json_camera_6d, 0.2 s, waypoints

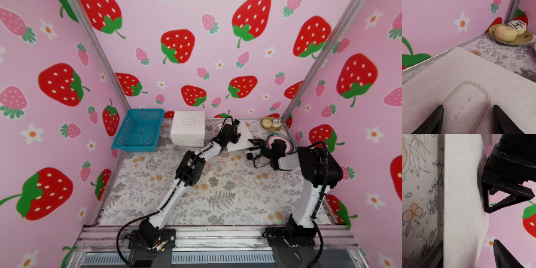R 317 65 921, -58 -37 73, -11 -85 -52, 57. L 234 -12 971, 59 -29 75, 77 49 -41, 61. Camera 798, 0 -64 -77
{"right": {"position": [0.317, 0.065, 0.921], "rotation": [-0.808, 0.382, -0.448, -0.110, -0.846, -0.522], "gripper": 0.057}, "left": {"position": [0.234, -0.012, 0.971], "rotation": [0.252, -0.819, -0.516, 0.766, 0.494, -0.410], "gripper": 0.061}}

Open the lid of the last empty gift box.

{"right": {"position": [0.310, 0.063, 0.921], "rotation": [-0.805, 0.357, -0.474, -0.086, -0.861, -0.502], "gripper": 0.057}, "left": {"position": [0.232, -0.005, 0.976], "rotation": [0.272, -0.826, -0.493, 0.763, 0.498, -0.412], "gripper": 0.062}}
